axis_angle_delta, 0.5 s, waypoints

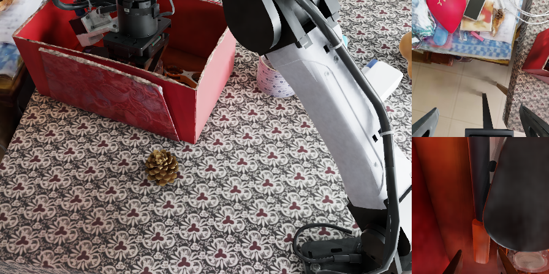R 323 -7 32, -22 8 -97, 87 -44 -23, 36. L 270 356 302, 47 2 -88, 1 -100 -1, 92. Camera -170 -71 555, 58 -5 -82, -9 -100 0

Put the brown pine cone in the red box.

right position: -1.3 -1.6 11.4; rotation: 0.37 -0.51 0.78 22.5; gripper: 3.7
left position: 0.0 0.0 0.0; rotation: -0.19 -0.95 -0.25 0.1
